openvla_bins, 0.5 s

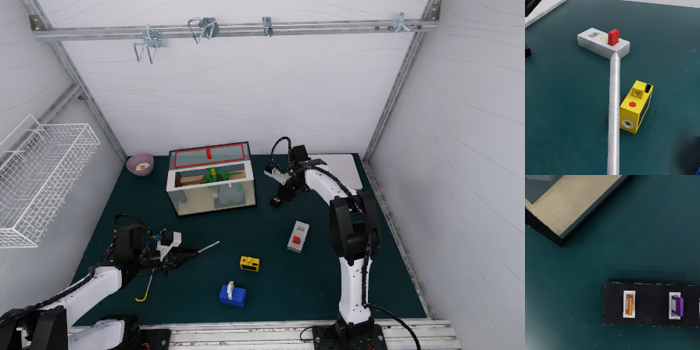R 67 71 956, -40 37 84, 59 -59 54, 19. L -211 241 773, 94 -2 35, 26 71 -65, 16. Camera 856, -2 -67 -74

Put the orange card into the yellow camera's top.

132 124 132 124 136 125 50 128 128 128 128 128 128 0
